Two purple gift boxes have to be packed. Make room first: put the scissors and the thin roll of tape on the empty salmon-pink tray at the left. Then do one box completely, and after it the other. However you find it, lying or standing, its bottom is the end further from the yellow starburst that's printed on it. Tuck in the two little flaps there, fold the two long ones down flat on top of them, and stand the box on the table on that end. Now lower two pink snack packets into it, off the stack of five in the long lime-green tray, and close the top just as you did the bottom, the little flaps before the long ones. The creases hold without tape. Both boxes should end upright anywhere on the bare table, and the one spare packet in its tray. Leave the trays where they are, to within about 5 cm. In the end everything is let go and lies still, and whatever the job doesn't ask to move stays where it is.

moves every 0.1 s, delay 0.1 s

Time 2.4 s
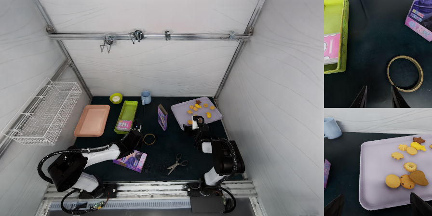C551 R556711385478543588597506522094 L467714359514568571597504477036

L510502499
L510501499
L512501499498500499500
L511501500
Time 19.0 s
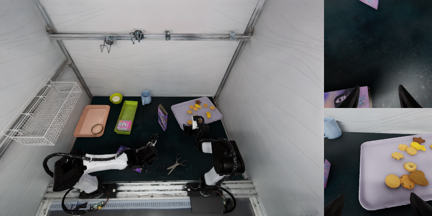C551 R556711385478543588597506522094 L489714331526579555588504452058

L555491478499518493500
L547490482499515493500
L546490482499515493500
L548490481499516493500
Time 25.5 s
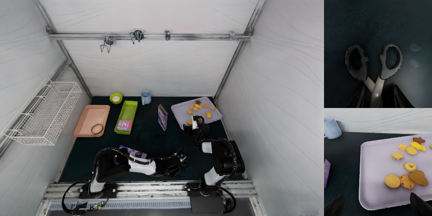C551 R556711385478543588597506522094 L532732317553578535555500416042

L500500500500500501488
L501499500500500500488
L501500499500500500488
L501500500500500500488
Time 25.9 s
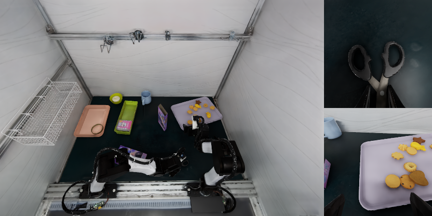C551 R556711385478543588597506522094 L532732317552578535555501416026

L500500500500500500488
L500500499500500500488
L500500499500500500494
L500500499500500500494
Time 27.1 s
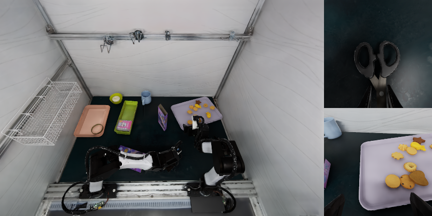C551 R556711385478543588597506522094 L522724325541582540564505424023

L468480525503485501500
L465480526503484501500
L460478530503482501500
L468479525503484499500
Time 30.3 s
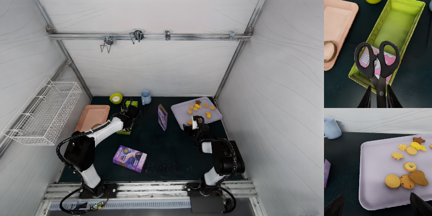C551 R556711385478543588597506522094 L442702382467577555593514535023

L462492515504485502500
L463494514504485503500
L463495514504485502500
L457497518504483502500
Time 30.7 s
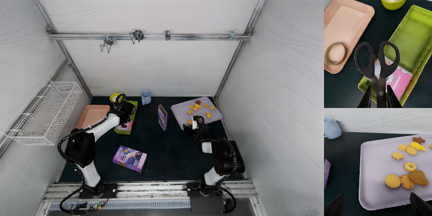C551 R556711385478543588597506522094 L431702387460577550587513548023

L462496514504485502500
L462497513504485502500
L462498513504485502500
L457500516504484502500
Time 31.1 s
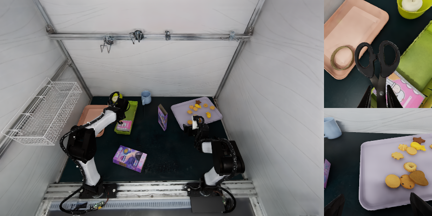C551 R556711385478543588597506522094 L420703392454576546579512560023

L463499512503486502500
L462502511503486502500
L463502512504486501500
L458505514504485501500
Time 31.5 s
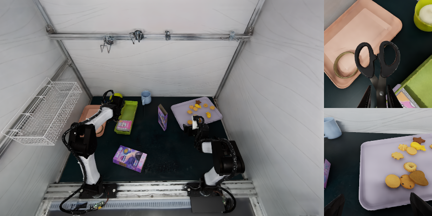C551 R556711385478543588597506522094 L409705396450576540571510570023

L463503511504487501500
L464505511504487501500
L465506513505487500500
L461509516505486500500
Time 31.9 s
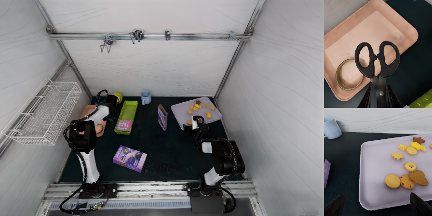C551 R556711385478543588597506522094 L398709400446577534562509578023

L466508512504488500500
L467510510505489499500
L468512511505489499500
L464514515506488498500
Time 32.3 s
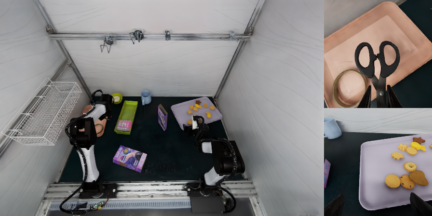C551 R556711385478543588597506522094 L388713403443577529553508584023

L470511513506490499500
L472514511505490499500
L476514510505491499500
L479512512506492499500
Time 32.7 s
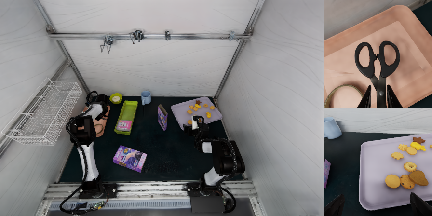C551 R556711385478543588597506522094 L378719405442577524545505589023

L483515508505494499500
L488515505505495500500
L492513506505497500500
L495510505504498501500
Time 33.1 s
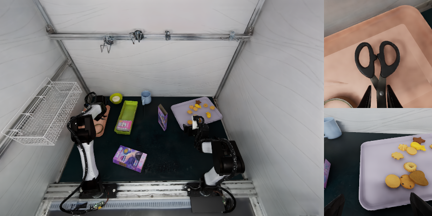C551 R556711385478543588597506522094 L374724408441577524540502591023

L496512500
L496513497500498500500
L496514495
L496514495499498500500
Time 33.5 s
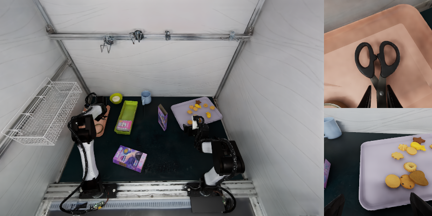C551 R556711385478543588597506522094 L374726409441577525540501592023

L496514494
L496514494499498501500
L496512495
L496509496
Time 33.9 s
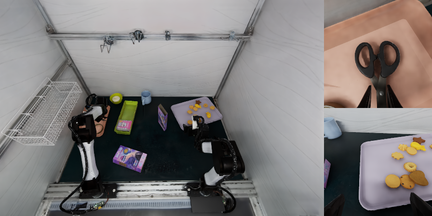C551 R556711385478543588597506522094 L374728408442577525540501591023

L496509496
L496509496
L496509496
L496508496
L496506496
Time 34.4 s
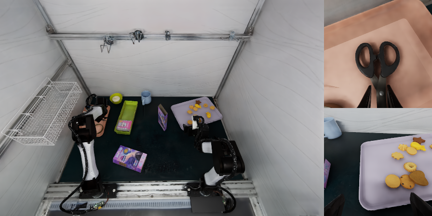C551 R556711385478543588597506522094 L374729408442577525540501592023

L496504496
L496504495
L496503496
L497503496
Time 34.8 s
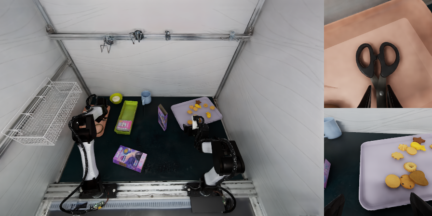C551 R556711385478543588597506522094 L374730408441577525540501592023

L497503496
L497503496
L497503496
L497503496
L497503496
L498503496
L498503496
L498503496
L498503496498499500522
L498503496498499500522
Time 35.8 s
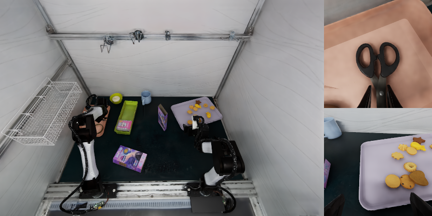C551 R556711385478543588597506522094 L373730408441577525539501592026

L499501497498499500515
L502498500
L502497501
L502498501
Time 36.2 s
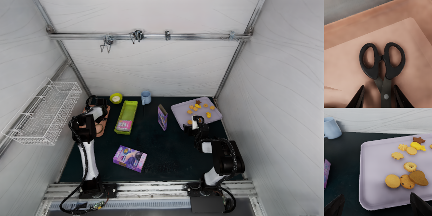C551 R556711385478543588597506522094 L372731407440577523538502593044

R493503494497497503500 L504491497498501499500
R486505489493495505500 L506484494496501498500
R476504481490491510500 L513471496500502497500
R469500476488489514500 L521459499503503495500
R471498478490490513500 L521457503506504495500
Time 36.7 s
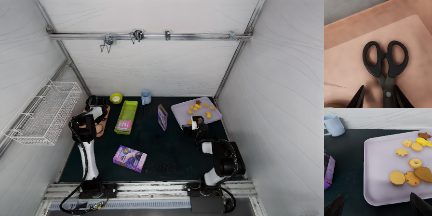C551 R553711382473546585596511525094 L373731405441578519537505593044

R471499476489491514493 L532451506512506493500
R470501474487491514493 L542448510518508490500
R471500474488491514495 L547451511520509489500
R470499471487490515500 L551451513522510488506
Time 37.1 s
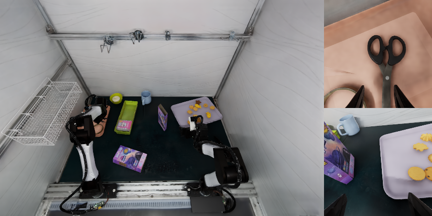C551 R545709377460548578592525532087 L378725401445581522539502592044

R470500469486490516500 L552453512523510487506
R473501471486491514500 L547457510520509488500
R474501470486491514493 L548455510521510487500
R474501469485491514493 L550452509522510486500
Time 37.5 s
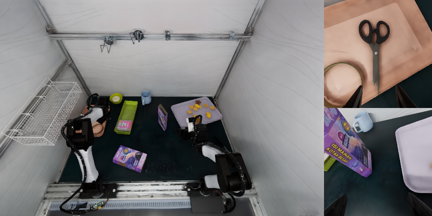C551 R537707371447548570584539537085 L389719400455582534545488589049

R475501470486491513500 L549454506522510486500
R474501468485491514500 L551450505523511485506
R474502467485491514500 L552449505523512485506
R476502469485492513500 L548452504522511485500
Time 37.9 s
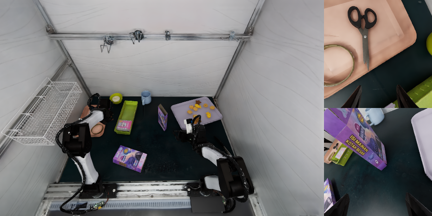C551 R530706364436548560576553538080 L400713398466582546548473584053

R476500469485491513493 L549450503522512485500
R475499469484491513493 L549449500523512484500
R478500472486491512500 L545452500521512485500
R476501470485491512500 L545449498522512484506
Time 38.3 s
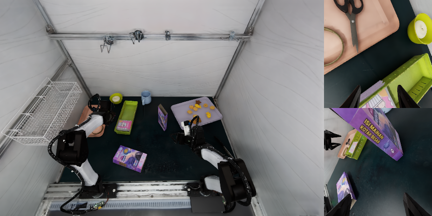C551 R523705357427546550566566536074 L411706394479579557550458576055

R475502469484490512500 L546446497524513483506
R478501472486491511500 L542451497521512485500
R476501472486491511493 L542446495523513484500
R474501472485490512493 L543443494524514483500
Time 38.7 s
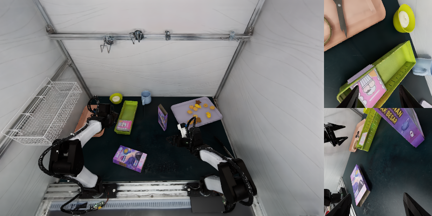C551 R517705350418544538556576533072 L419700390492574567548444567060

R477501476487491510500 L537449493521512485500
R474502476486491510500 L538444491523513484506
R470502474486490510500 L538441489524514483506
R475502477488491509500 L534448489521513486500
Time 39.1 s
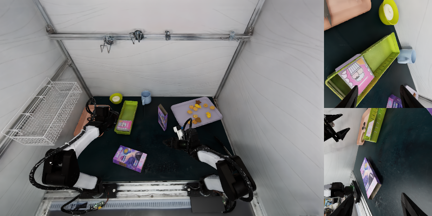C551 R509706344412540525546584527067 L426693386505566575545431557064

R474503476488491508500 L533443488523513485500
R471503475488490509500 L532441486524514484500
R472503475489490508500 L529447485522513486500
R473507472487490507500 L528442482523514485500
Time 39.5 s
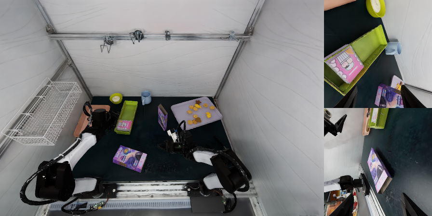C551 R500708336408536512538590520067 L431686381517555582539420546066

R473507472487491506500 L526439481525514485500
R475507473488492505500 L523443480523513486500
R481510474488493502500 L521440476525513486505
R488510480489495501500 L517440476525512486505
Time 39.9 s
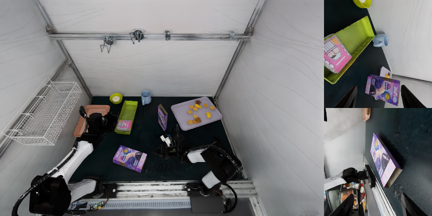C551 R491712328406534498533594511067 L435678376529542586532411533067

R491511482489496500500 L514443475524512487500
R495508487492497500500 L512445477523511489500
R498503491495498500500 L511450479521510491500
R500500494 L510455480520509493500
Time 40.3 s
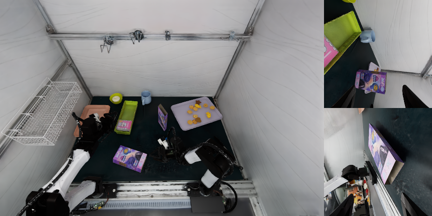C551 R489714324406534493534594504067 L436670370536528589524405521070

R500501494 L510458482518508494500
R500501495 L510460484517508495500
R500501495 L510462485516507496500
R500501495 L508465485515506496500
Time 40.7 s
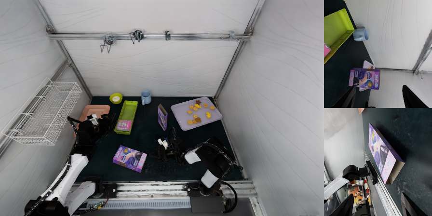C551 R488714324406533492533594503067 L435666367539521590519403515070

R500501496 L506467484515505496500
R500501497 L504467484515505496500
L505468486514505497500
L507468488514506498500
